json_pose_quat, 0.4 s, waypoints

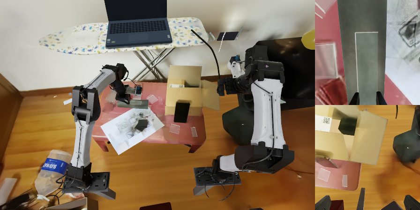R 281 -350 305, 47 1 -88, 3 -100 0, 95. L 439 132 42, -6 -25 -97, -99 12 4, 23. Camera -168 -24 859, 57 -2 -82, -5 -100 -1
{"right": {"position": [0.281, -0.350, 0.305], "rotation": [0.004, -0.971, -0.014, -0.240], "gripper": 0.095}, "left": {"position": [0.439, 0.132, 0.042], "rotation": [0.108, 0.661, -0.739, 0.072], "gripper": 0.023}}

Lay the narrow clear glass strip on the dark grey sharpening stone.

{"left": {"position": [0.439, 0.133, 0.044], "rotation": [0.106, 0.661, -0.739, 0.073], "gripper": 0.046}}
